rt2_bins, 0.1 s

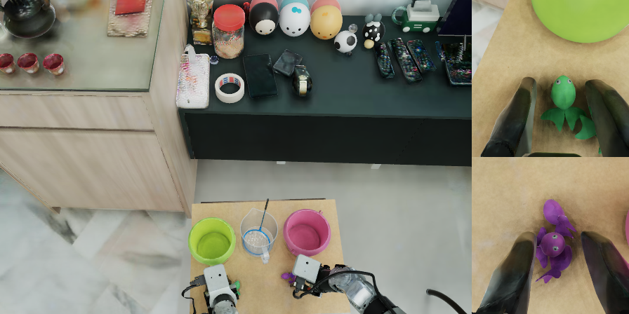R 280 -112 202, 25 59 -76, 92 -40 -1, 32. L 284 93 190, 65 17 -74, 23 -97 -1, 37. Camera 59 32 1295, 46 -1 -89, -5 -100 -2

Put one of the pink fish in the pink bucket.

0 128 128 128 127 127 128 160 128 128 128 128 128 128 140
